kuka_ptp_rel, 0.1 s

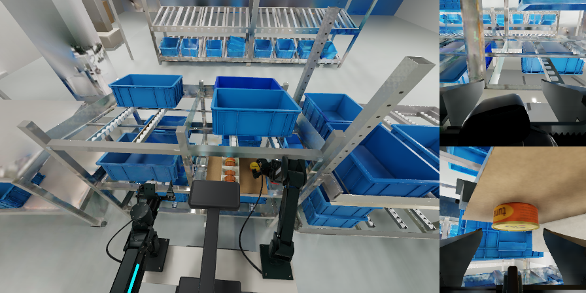R joints -10 142 69 27 -28 -27, 518 -260 3, 68 37 -63, -48 88 -1, 83. L joints 0 3 0 -3 1 -1, 245 255 259, 100 -3 -9, 3 100 -1, 84. Camera -113 -30 951, 65 3 -76, 5 -100 0

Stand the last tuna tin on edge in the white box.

R: PTP_REL {A1 -0.02, A2 -0.01, A3 -0.01, A4 -0.02, A5 -0.06, A6 -0.05}
R: GRIP(83.8)
